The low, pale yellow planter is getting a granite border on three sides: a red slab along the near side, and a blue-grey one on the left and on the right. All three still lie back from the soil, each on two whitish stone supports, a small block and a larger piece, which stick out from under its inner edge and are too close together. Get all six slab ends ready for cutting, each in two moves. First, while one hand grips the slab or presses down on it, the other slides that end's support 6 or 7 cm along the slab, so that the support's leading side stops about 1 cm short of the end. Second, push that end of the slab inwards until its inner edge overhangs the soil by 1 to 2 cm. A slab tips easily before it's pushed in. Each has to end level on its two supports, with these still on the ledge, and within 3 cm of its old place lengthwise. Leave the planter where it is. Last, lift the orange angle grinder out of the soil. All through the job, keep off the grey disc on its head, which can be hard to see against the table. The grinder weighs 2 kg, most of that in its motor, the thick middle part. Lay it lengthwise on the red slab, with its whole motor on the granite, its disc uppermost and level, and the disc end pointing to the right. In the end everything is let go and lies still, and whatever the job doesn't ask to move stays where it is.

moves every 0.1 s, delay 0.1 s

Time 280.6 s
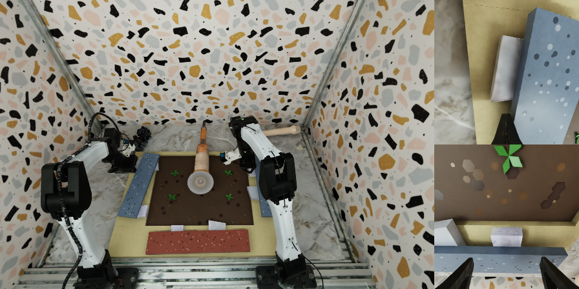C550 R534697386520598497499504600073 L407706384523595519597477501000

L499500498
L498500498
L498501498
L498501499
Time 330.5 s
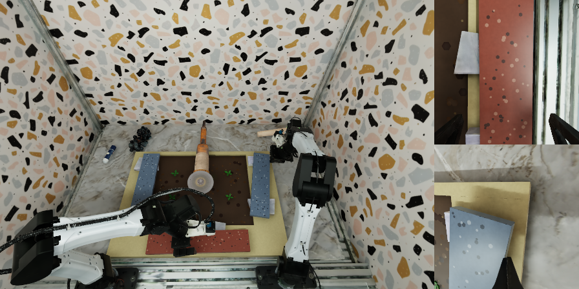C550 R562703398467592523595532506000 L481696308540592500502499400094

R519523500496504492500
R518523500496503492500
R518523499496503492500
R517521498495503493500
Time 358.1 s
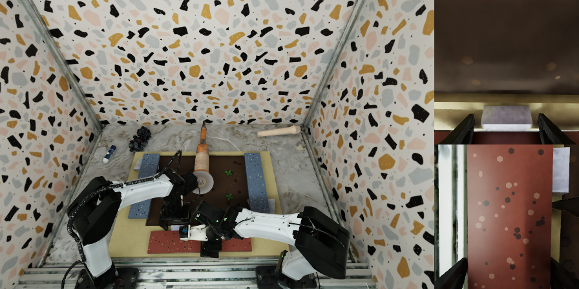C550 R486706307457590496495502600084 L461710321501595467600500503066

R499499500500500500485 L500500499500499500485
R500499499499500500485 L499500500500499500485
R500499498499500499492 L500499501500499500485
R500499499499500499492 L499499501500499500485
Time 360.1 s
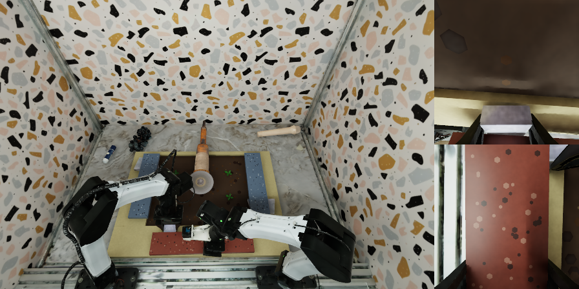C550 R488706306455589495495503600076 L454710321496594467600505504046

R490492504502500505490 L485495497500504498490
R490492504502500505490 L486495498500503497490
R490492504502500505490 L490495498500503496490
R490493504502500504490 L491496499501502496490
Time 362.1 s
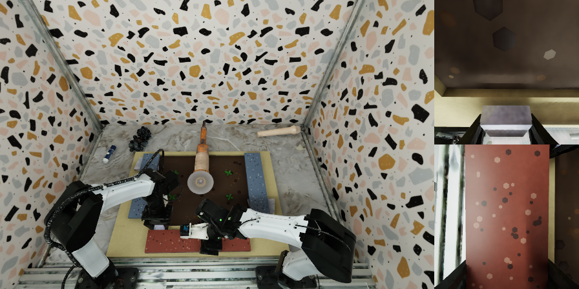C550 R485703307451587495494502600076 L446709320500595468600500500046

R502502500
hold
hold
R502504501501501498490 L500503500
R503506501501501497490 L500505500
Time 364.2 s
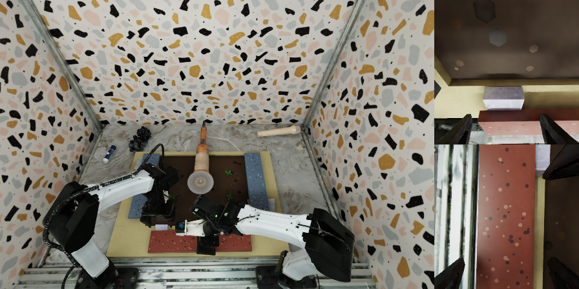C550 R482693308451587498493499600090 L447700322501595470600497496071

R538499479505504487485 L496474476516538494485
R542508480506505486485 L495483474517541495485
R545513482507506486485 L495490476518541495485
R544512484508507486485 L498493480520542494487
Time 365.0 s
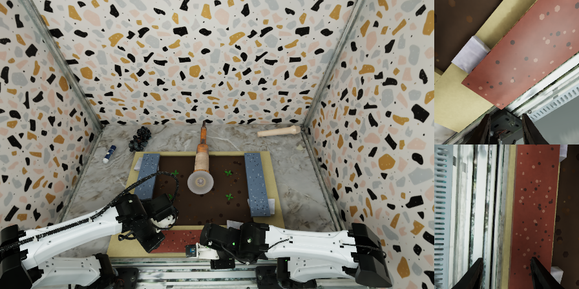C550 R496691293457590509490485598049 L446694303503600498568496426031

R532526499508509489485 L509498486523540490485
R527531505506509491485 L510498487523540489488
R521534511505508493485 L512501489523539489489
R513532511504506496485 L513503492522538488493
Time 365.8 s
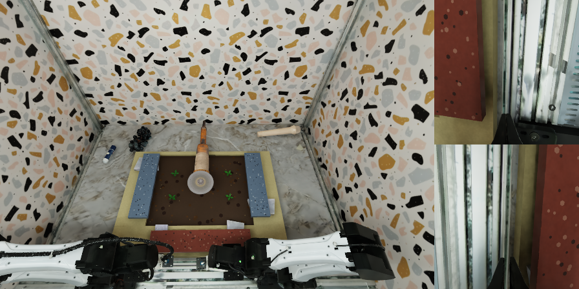C550 R504706291465592516494480598004 L445701290522596518502518402000

R505505507503503498500 L518517511506502491500
R508505507503503496500 L519515511505502491500
R511507507503503495500 L519506510505501491500
R512507507503503495500 L519498509504501491500
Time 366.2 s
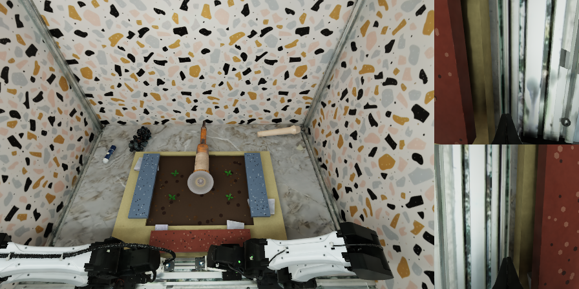C550 R502707291463591517494480598000 L444710290522596519499520402000

R511507506502503495500 L519492507504501491500
R509505504501502496500 L516492506504500492500
R506503502501501497500 L513492505503500493500
R505502501 L512493505503500494500
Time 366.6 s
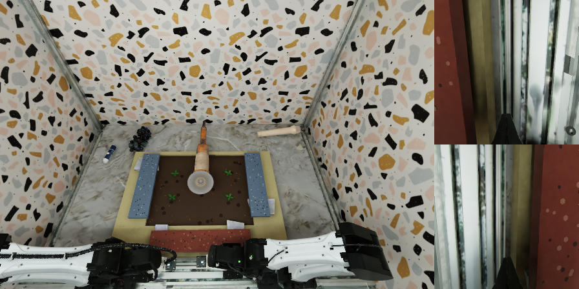C550 R504708293466592520496478597000 L446711291525595520499521402000

R503502500 L510493505503500495500
R502501499 L508494504503500496500
L505495503502500497500
L504497502
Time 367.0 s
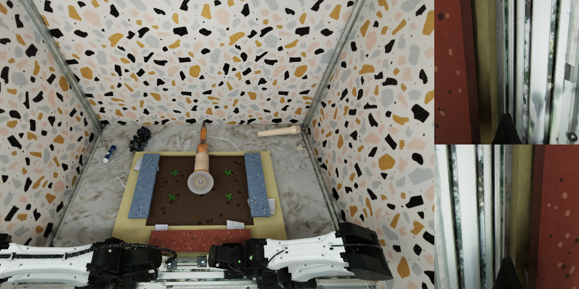C550 R505709293468592520496477597000 L448709292529593522500523403000

L502498501
hold
hold
hold
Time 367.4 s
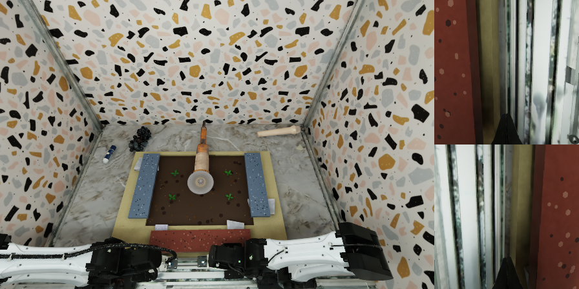C550 R505709293468593520496477597000 L449709292529593522500524403000

R498496506 L501495506
R497492512 L501492513
R496490518 L501490518
R493488519 L501490518
R490488518499496501500 L500493515498504500500
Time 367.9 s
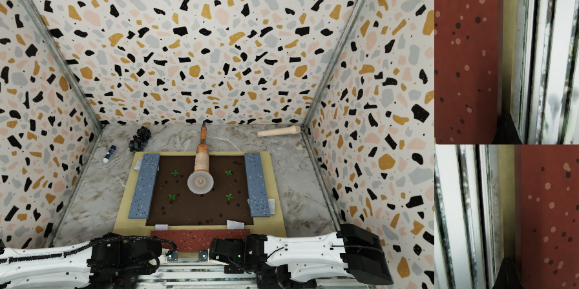C550 R506708297470593521500478597000 L448708298529593524503524403000

R489489518500495501500 L500493516500504500500
R489490517502496502500 L501494514501504500500
R489490517504496503500 L502494513501504500500
R489490516504496503500 L503493513502503500500
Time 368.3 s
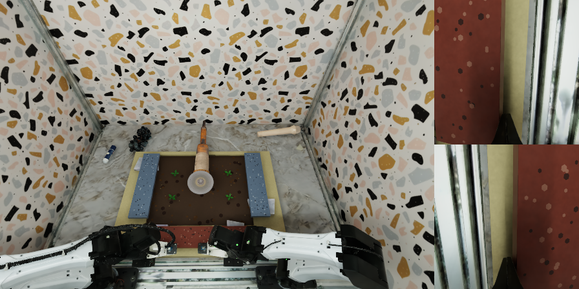C550 R506707301471594516498482598000 L447707302528593521502522402000

R489490516505497503500 L504493511502502499500
R488489517505498503500 L504493511503502499500
R488489518506498503500 L504493512503501498500
R488489517506499504500 L504493512503500498500
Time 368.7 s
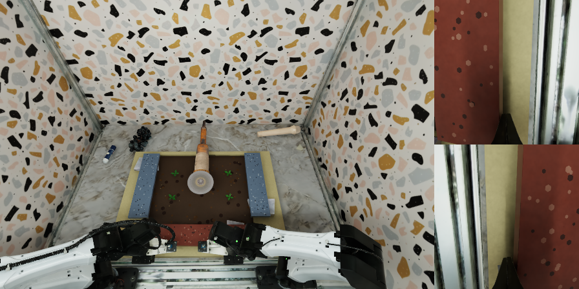C550 R506707302471595515496483599000 L447707303528594520500521402000

R488489517506499504500 L505493512503500498500
R488489516506499504500 L505493511503500498500
R488488517506499504500 L505493511503500498500
R488489517506499504500 L505493511503500498500
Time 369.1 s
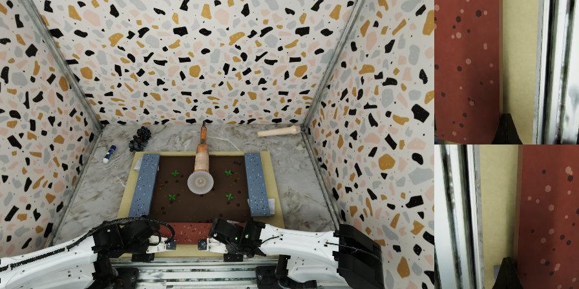C550 R506707303471595514496484599000 L446706305528594520499521402000

R488489516506499504500 L506493510503500498500
R488489515506499504500 L506493509503500498500
R488489514507499504500 L506493508503499497500
R488489514506500504500 L506493508503499497500
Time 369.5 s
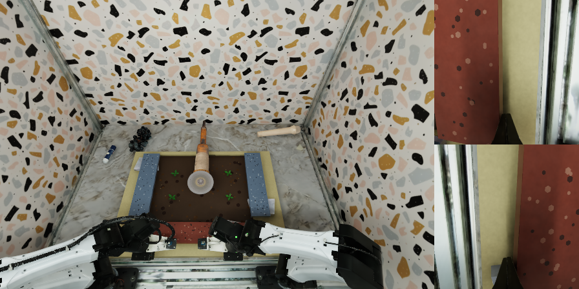C550 R506707304471595514496484599000 L446706305527594520498521402000

R488489514507500504500 L506493508503499497500
R488490513506500504500 L506494507503499497500
R490492511505500504500 L506495506503500497500
R492494508504500503500 L505496505502500498500
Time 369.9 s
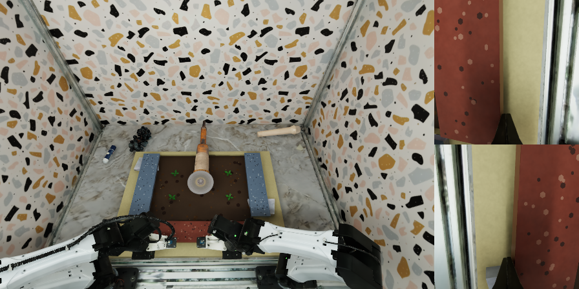C550 R504706306470594516495481598000 L446706306528594521499522402000

R494495506503500503500 L504497504
R494496504502500502500 L503498502
R496497503 L502499501
R497497502
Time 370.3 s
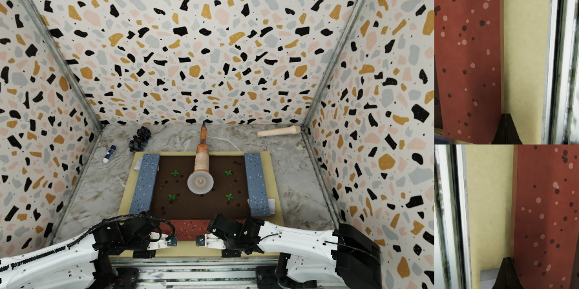C550 R503705307469593518495479598000 L447705307529593522500524403000

R498498501
R498499500
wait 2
R499495489 L500497489
R499490479 L500493479
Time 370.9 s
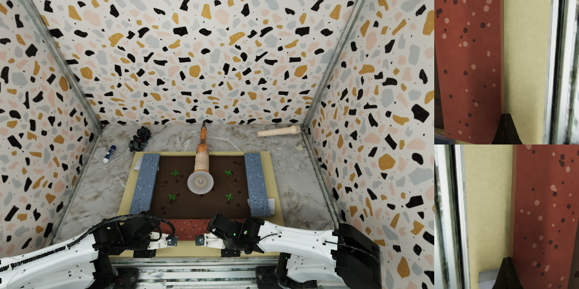C550 R503705307468593519495479598000 L448705308529593523500524403000

R500467482500502501506 L497472480
R505449485497503500506 L489456484497497502500
R510450508492516499513 L473462509491484502500
R514462525487526497513 L459480527486474503500
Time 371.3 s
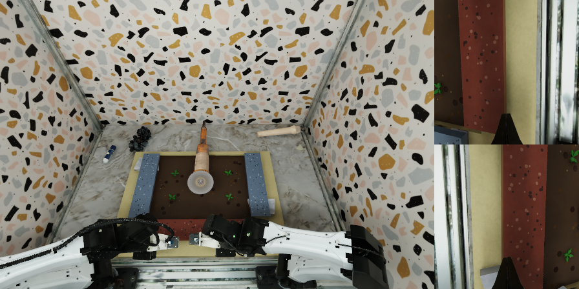C550 R496689307459588526500471596003 L452691306537589528501529404000

R516482540482533496520 L448502538480468503500
R512492542479534496513 L455509535477472500500
R506497542479533500519 L465508535478476495500
R500497541479533503514 L472504537481477491500
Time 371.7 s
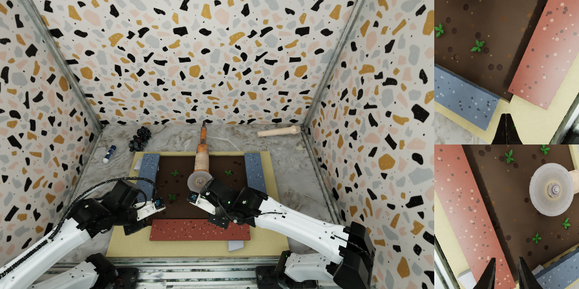C550 R495676329467587536536477590028 L436686326523592533543521412000

R496501542480534505520 L476503539483476488500
R493504543480534507513 L478503542484474487500
R492509544480535508519 L480503545485472486500
R492512544479535508513 L480504546485469486500
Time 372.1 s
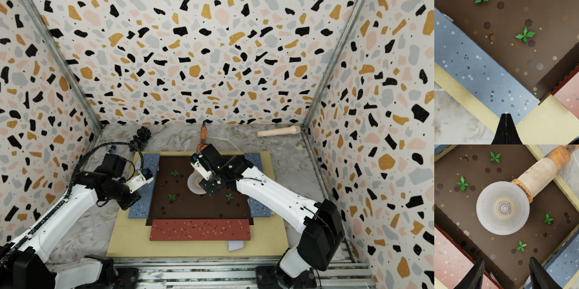C550 R492671353474588540569488572052 L423687345519594527570506428000

R490516544479536509520 L479507546485467485500
R489519544479537509514 L479509546485466485500
R490525541479537509520 L479514545484465485500
R490529540479537509513 L480518544484464485500
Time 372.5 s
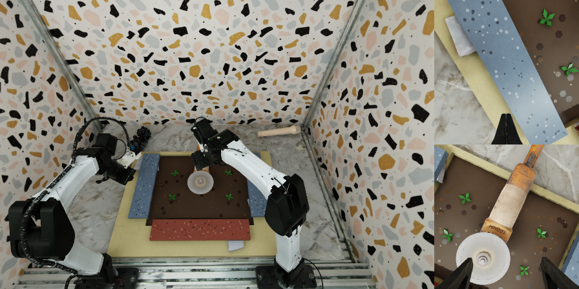C550 R487672381480588543593504536081 L411688369518595526592493461000

R494531526479531507513 L484523536484465485500
R496530513480526506507 L488525529484466485500
R500526491481516502500 L500528512486477487500
R501520478483508501500 L508530501489486489500
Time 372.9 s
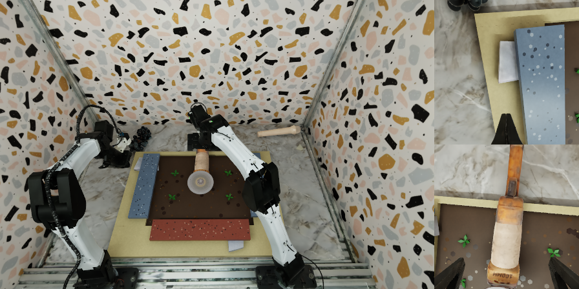C550 R484676397483589543599514510093 L403694384518595525598484490000

R502517471484503499500 L515532489491494491500
R501515472486501499500 L518534486492497492500
R500514474487500499500 L520539482491499493500
R499514476488499500500 L519541482490499493500
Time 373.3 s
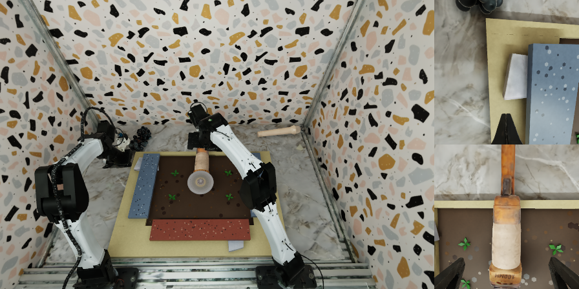C550 R485677397485590540599514504093 L402700387518595526598481500000

R499513479489499499500 L519532482491500494500
R500511483491499499500 L516523482492501494500
R501509488494499499500 L514515481492501494500
R500507493497499499500 L513514480492501494500
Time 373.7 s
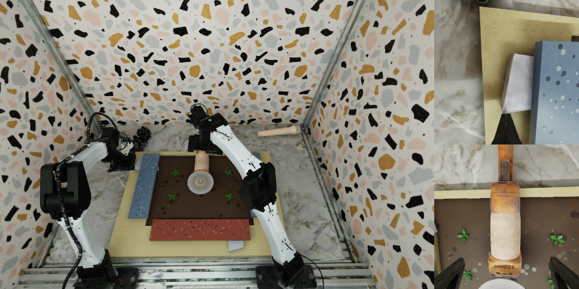C550 R485679392485593532599515502093 L404706388518595526598481500000

R499505497 L513514478491501494500
L513515477490501494500
R498497501 L512512480491501495500
R499497501 L509508485493501496500
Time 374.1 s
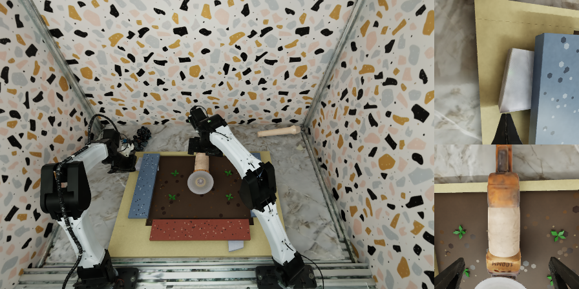C550 R485681391486594530599514502093 L405707386520595525598479501000

R500497502 L509507485493501496500
R500497502 L508507487494501497500
R500497502 L508507487494501497500
R500497502 L508507487494501497500
R500497502 L508507487494501497500
R500497502 L508507487494501497500
R500497502 L508507487494501497500
R500497502 L505506490495501498500
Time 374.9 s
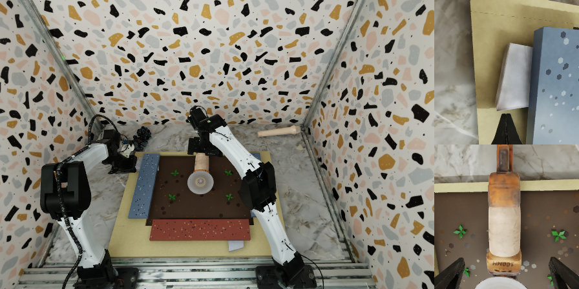C550 R485681391486594530599514502093 L408709383524595519597476501000

R500498501
R500498501 L495497506503499501500
R500498501 L495496507503499502500
L496496507503500502500
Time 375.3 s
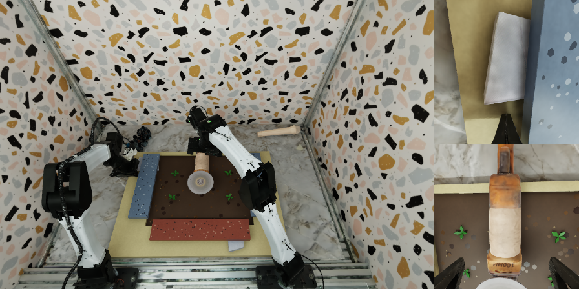C550 R485681391486594531599514502093 L409710381525596516597474502000

L496496507503500502500
L496496507503500502500
L497496506503500502500
L497496505503500502500
L498496504
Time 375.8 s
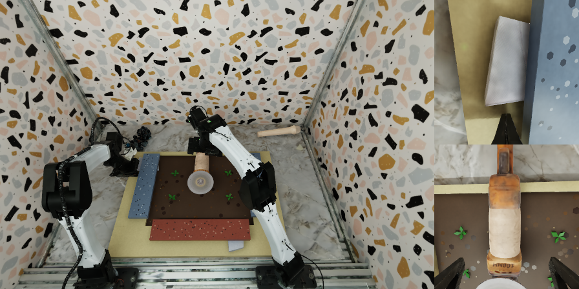C550 R485681391486594531599514502093 L408710382525595517597475501000

L498496503
L499497502
L499497501
L500497501
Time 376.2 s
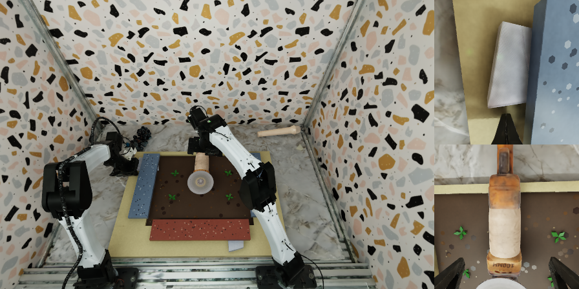C550 R485681391486594531599514502093 L408710382523596518597476501000

L500497501
L503494501
L506491501
L508489501
L509488500
L509490498
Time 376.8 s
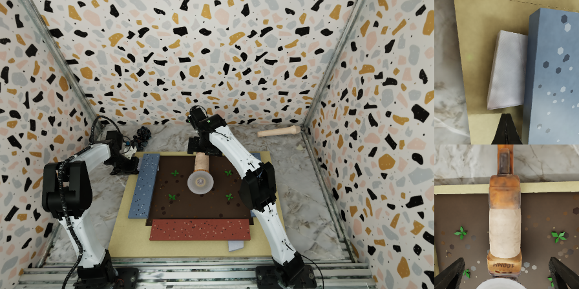C550 R485681391486594531599514502093 L409708384523595519597477501000

L507492496
L504494495
L504494495
L504494495
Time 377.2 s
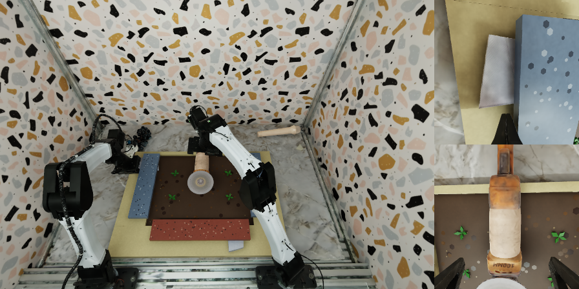C550 R485681391486594531599514502093 L410707384523595520597476500000

L505494496
L504494496
L503494497
L503495497
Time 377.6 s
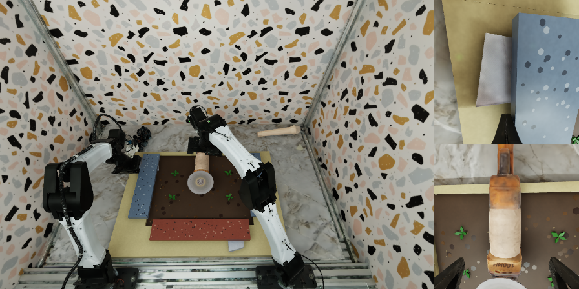C550 R485681391486594531599514502093 L411707384523595519597476501000

L503495497
L503495496
L502496497
L502497497
L502499498
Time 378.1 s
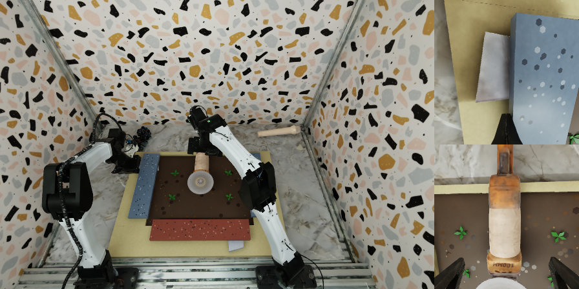C550 R485681391486594531599514502093 L411706383522596519597477501000

L502501499
L502501499
hold
L502501499
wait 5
L502500499
L503500499
L504499499
L505499499
L505499499
L505499499
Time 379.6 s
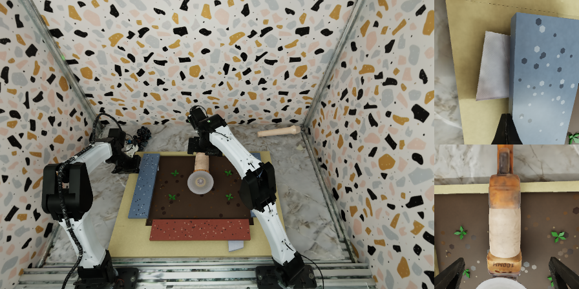C550 R485681391486594531599514502093 L411705383522596519597477502000

L505499500
L505499499
L505499499
L505499500
L505499500
L505499500
L504499500
L503499500
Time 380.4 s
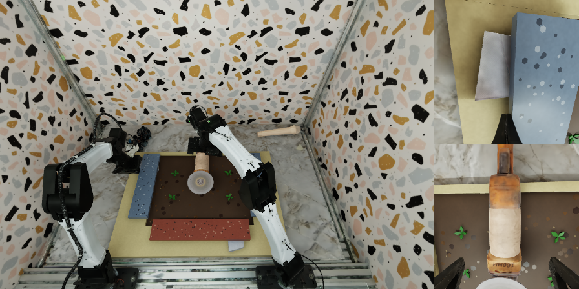C550 R485681391486594531599514502093 L411705383521596519598478502000

L503499500
L503499500
R499510503 L493496500
R497521506 L484492500
R495531508500501500500 L481478500
R494536510 L479465499
R493535512 L478459499
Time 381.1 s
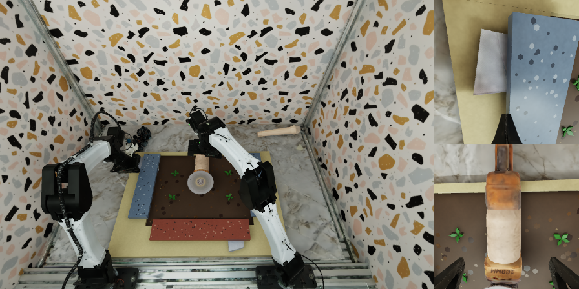C550 R485686392486594530599514502093 L412700383527595518596472500000

R493533513 L465463491501499504500
R493533512 L452472482499498505500
R494536511 L444481475498497506500
R496541509 L443487474498498507500
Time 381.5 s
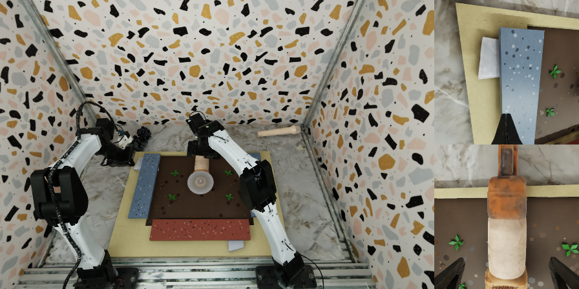C550 R483689394484593533599516503093 L408689381530593520595470499000

R497545507497502498500 L449489477499499507500
R498545505496502497500 L455492480499500507500
R499541504496501497500 L460495482499500507500
R500538504496501498500 L464497485499500507500
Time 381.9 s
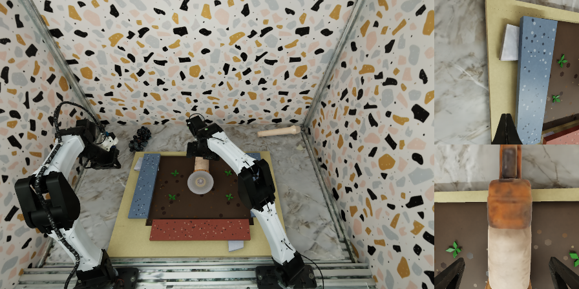C550 R482693396484593534599516502093 L398684375529594519595470501000

R500534503497501498500 L469499490499500507500
R500535502496501498500 L470499492499499507500
R501536502496501497500 L471499493500499507500
R501537502496501497500 L469499493500498507500
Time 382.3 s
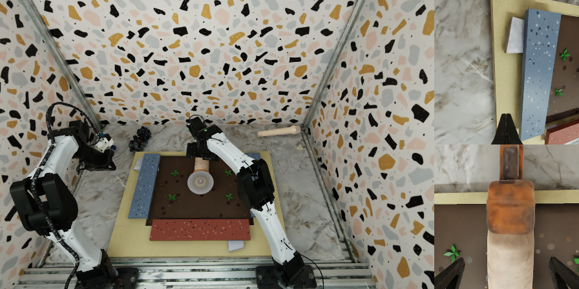C550 R481695397484593534599517502093 L395683372530594518595470500000

R501538502496501497500 L469499492500498507500
R501538502496501497500 L469499492500498507500
R501538502496501497500 L470498493500498507500
R502537501496501497500 L472499494500498507500
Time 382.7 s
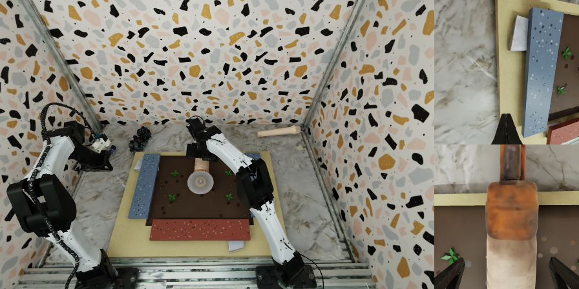C550 R481698398484592534599517502093 L392682370530594519595470500000

R502535501496501497500 L474500495500498507500
R503532500496501497500 L476501496500498507500
R502531500496501497500 L477501497500498507500
R503530500496501497500 L477502497500498507500
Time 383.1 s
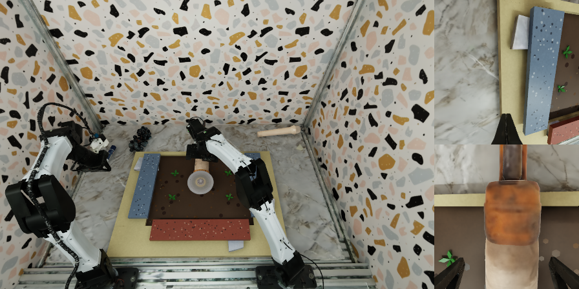C550 R481699398484592534599517502093 L392681370530594519595470499000

R503530500496501497500 L477502497500498507500
R503527499496501497500 L479502498500498507500
R503517499497501498500 L484502498500499506500
R502505500 L491501499499500504500
